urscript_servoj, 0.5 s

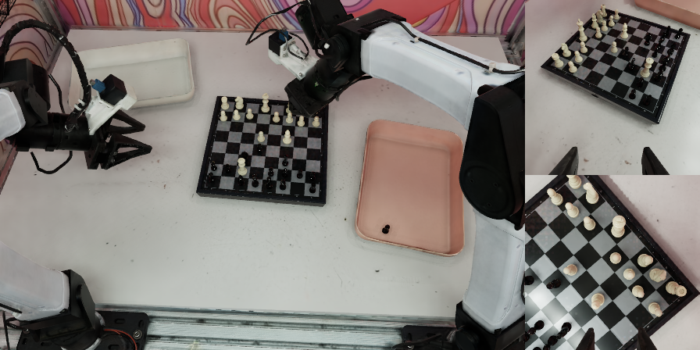R joints 32 114 96 -47 -6 -13, 400 -35 120, 31 31 -90, 72 -70 0, 29. L joints 15 85 52 -43 56 74, 302 244 131, 35 -76 -54, -91 -42 1, 45. Camera -126 1 708, 53 4 -85, 5 -100 -1
servoj([0.5660, 1.9936, 1.6804, -0.8162, -0.1002, -0.2228]) # right
rq_move(172) # right
servoj([0.2664, 1.4857, 0.9036, -0.7497, 0.9763, 1.2844]) # left
rq_move(130) # left

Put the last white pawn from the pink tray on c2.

servoj([0.5398, 1.5355, 1.1358, -0.4846, -0.2003, -0.2629]) # right
rq_move(124) # right
rq_move(127) # left
